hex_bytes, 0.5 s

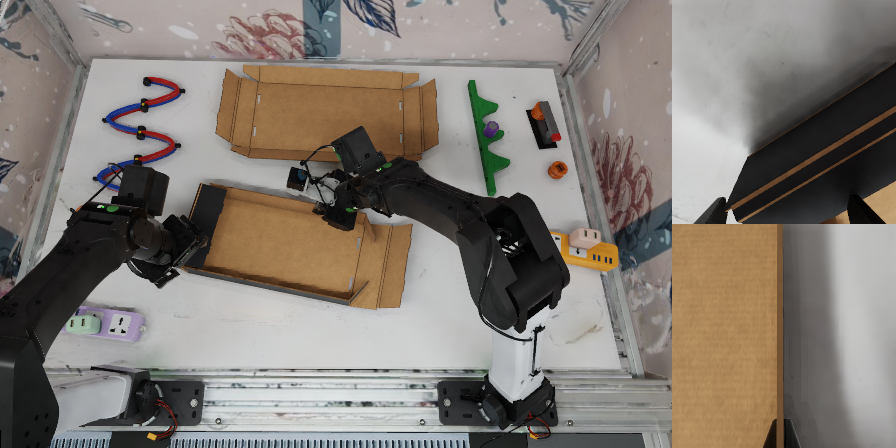R -15 813 366, -56 82 12, 20 -1 98, 2. L -252 789 259, 15 98 15, 67 -21 71, 69. Camera 847, 2 92 38, 100 -2 0

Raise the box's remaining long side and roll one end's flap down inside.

8057FC804800800800FFF83D843801727863C504FD
